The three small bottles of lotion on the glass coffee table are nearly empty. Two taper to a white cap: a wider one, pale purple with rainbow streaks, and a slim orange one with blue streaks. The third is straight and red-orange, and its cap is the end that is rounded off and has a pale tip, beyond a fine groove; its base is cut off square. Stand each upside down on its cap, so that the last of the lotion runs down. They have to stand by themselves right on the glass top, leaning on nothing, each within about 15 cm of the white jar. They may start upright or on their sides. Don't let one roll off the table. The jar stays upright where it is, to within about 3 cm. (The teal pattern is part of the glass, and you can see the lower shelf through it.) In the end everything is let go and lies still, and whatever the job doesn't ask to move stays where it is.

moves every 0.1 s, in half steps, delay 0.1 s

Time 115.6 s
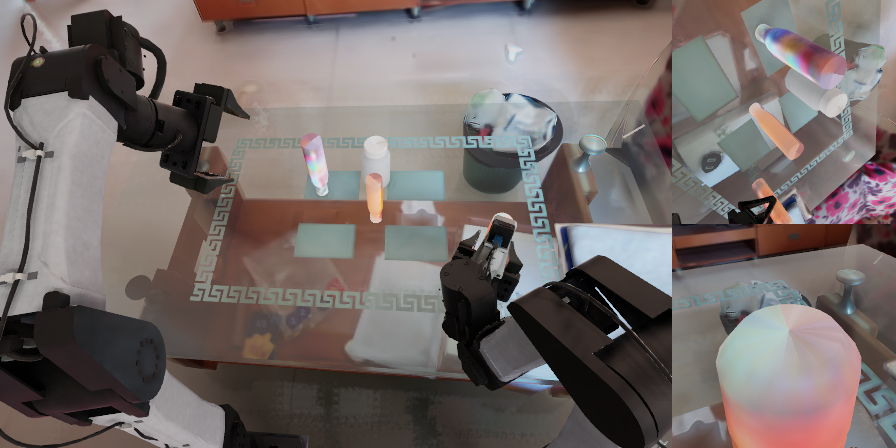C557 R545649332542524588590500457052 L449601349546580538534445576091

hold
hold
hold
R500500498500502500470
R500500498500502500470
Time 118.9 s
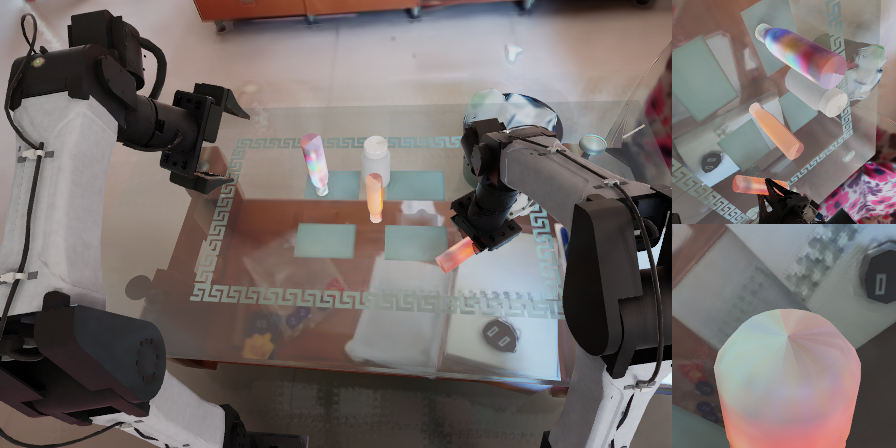C557 R544659341491600500549505413032 L449601349546580538534445576091

R482510503491506520490
R486508501493506518490
R490510503493506516490
R494512502491506514490
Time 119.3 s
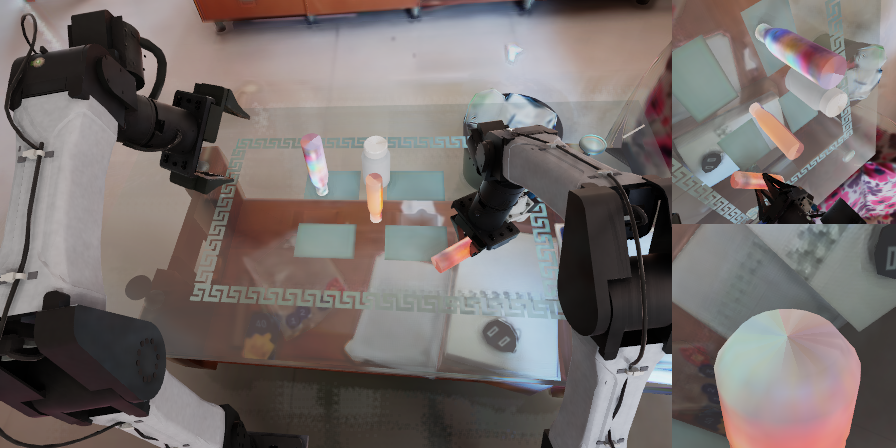C557 R543663341482598495546504412032 L449601349546580538534445576091

R494508502493504510490
R494506500496504508490
R494504500498502506490
R496502498
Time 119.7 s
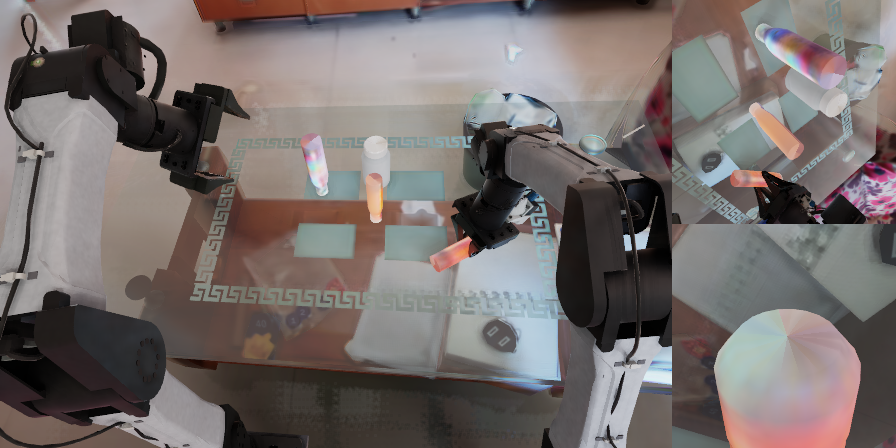C557 R543664341478597493545504411032 L449601349546580538534445576091

R498504496
R498504498
R498502498
hold
hold
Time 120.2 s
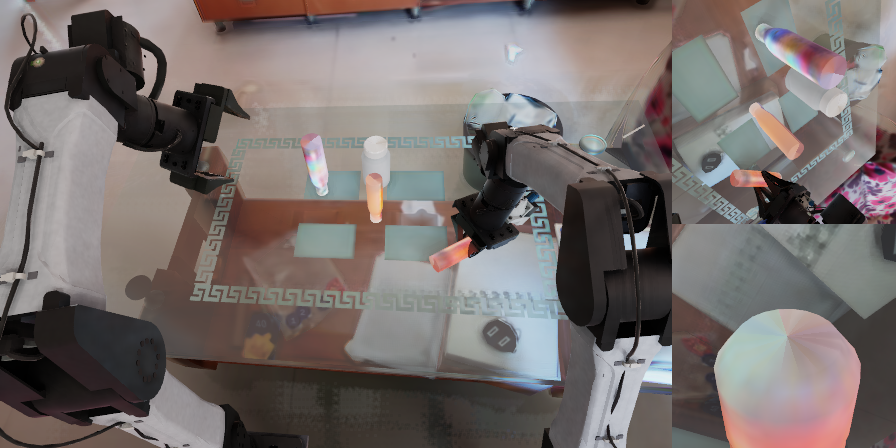C557 R543664341477597493544504410032 L449601349546580538534445576091

hold
hold
R500500500500500500540
R500500500500500500540
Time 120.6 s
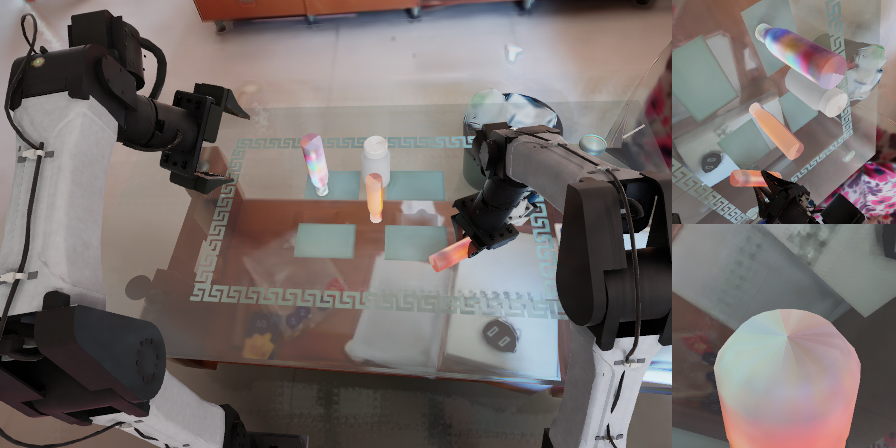C557 R543664341476597493544504410040 L449601349546580538534445576091

R500500500500500500524
hold
hold
hold
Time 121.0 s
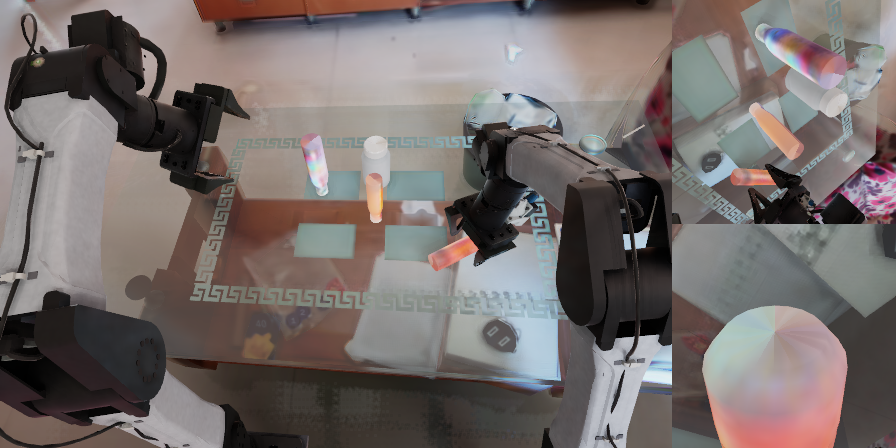C557 R543664341476597493544504410071 L449601349546580538534445576091

R498492498507500486500
R494484498513500473500
R494482492518502461500
R489480485522500453500
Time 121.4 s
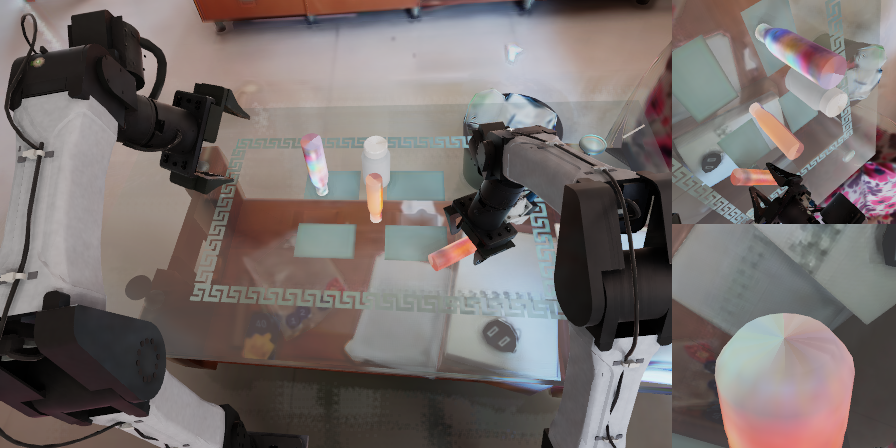C557 R542665342481598495544504410071 L449601349546580538534445576091

R493480486525502449500
R501482488527504447500
R507486488527506445500
R509484488527506445500
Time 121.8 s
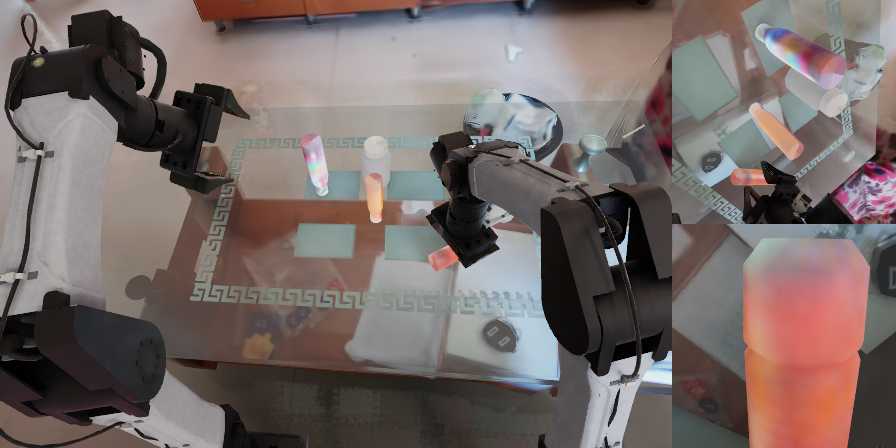C557 R537663340503600505547503412071 L449601349546580538534445576091

R512482491529506442500
R512478493533506444500
R514478495533506444500
R516480493533506444500
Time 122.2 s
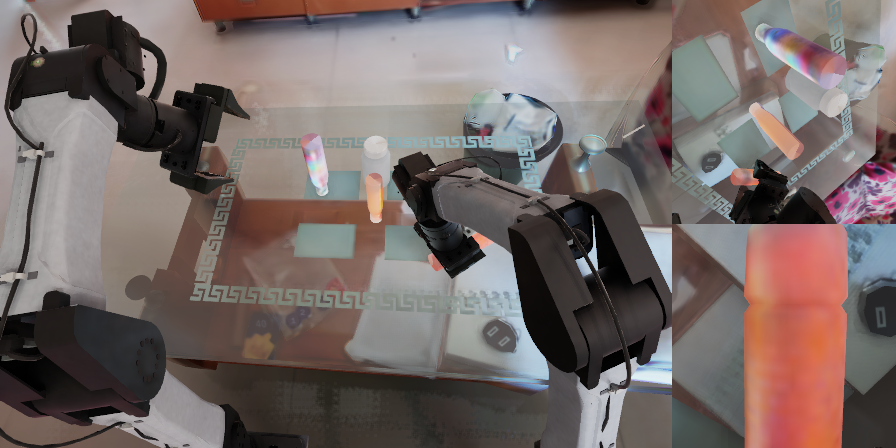C557 R534663338528595516547501412071 L449601349546580538534445576091

R516488495531506448486
R518500495526504453486
R518510493520504457493
R518506491514502467500
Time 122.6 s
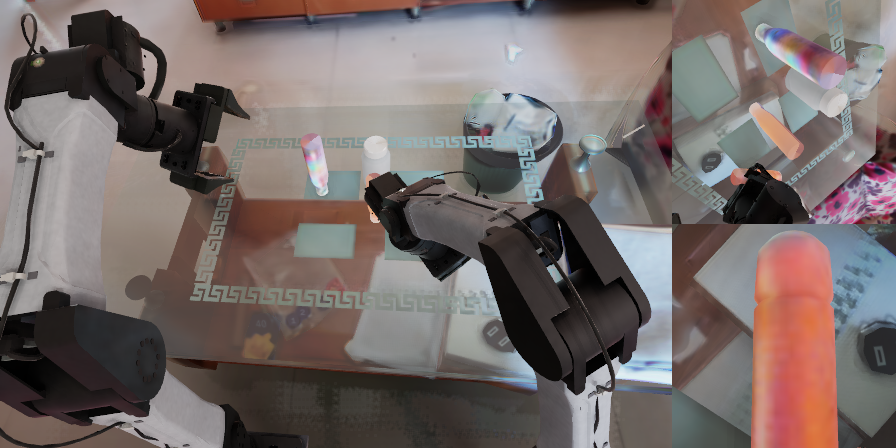C557 R532662337547584527547502412058 L449601349546580538534445576091

R514498493511500477500
R512494493509500486500
R508496494505500488500
R506498492503498490500
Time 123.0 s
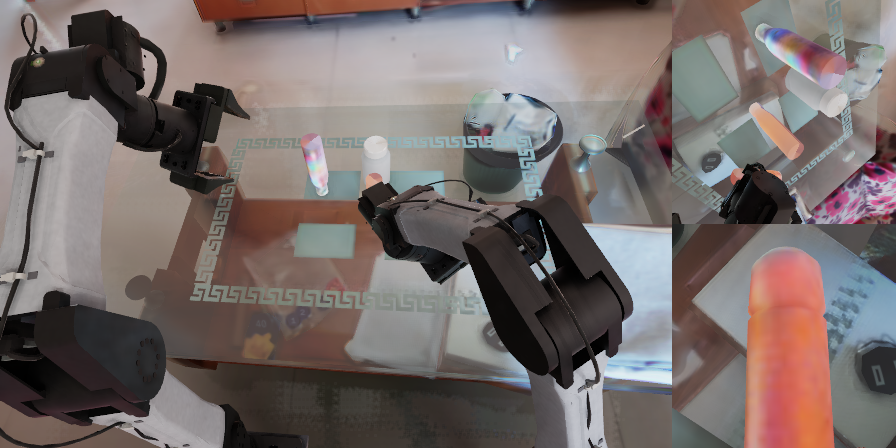C557 R533662337554579530545502411058 L449601349546580538534445576091

R505500490503498490500
R505500490502498492500
R502498496
hold
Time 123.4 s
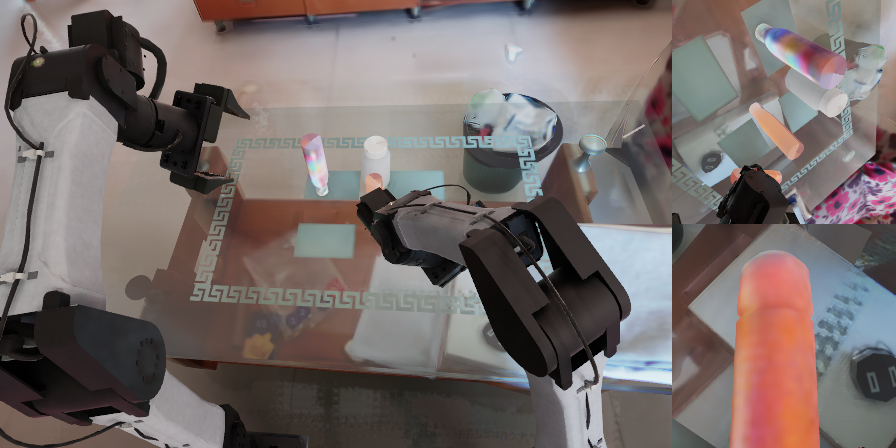C557 R533662336557577530546501411058 L449601349546580538534445576091

hold
hold
hold
R500500498500500502464
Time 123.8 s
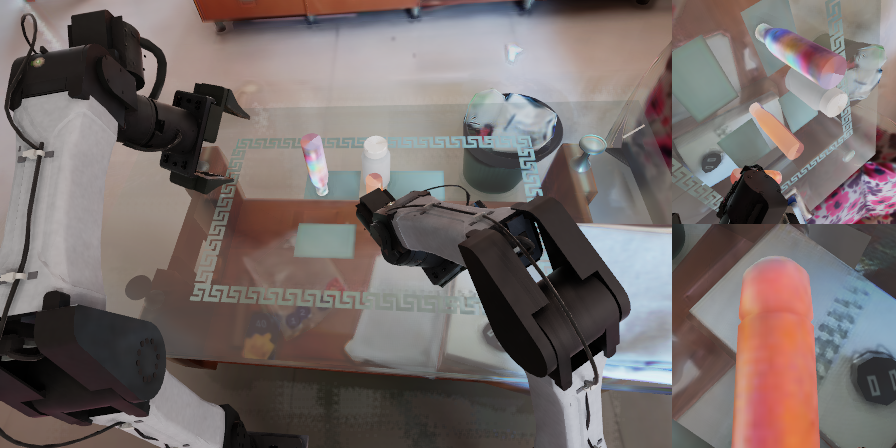C557 R533662336557576531546502411058 L449601349546580538534445576091

R500500500500500502464
R500500500500500502483
R500500498500500502490
R500500498500500502490
